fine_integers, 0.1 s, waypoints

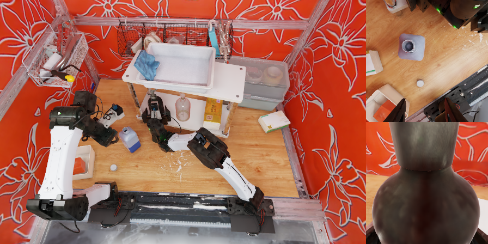R 437 150 112, 98 18 -8, 18 -98 1, 94. L 190 280 252, 27 -19 -94, -56 -83 1, 47. Camera -173 -21 932, 55 3 -84, 5 -100 0
43693,15011,11227,-22182,-2064,-20436,9390,18970,28007,25217,28671,-8838,4804,4750

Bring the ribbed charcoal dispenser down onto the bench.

43828,14948,11325,-22142,-2180,-20456,9359,18878,28001,25263,28682,-8643,4815,4765
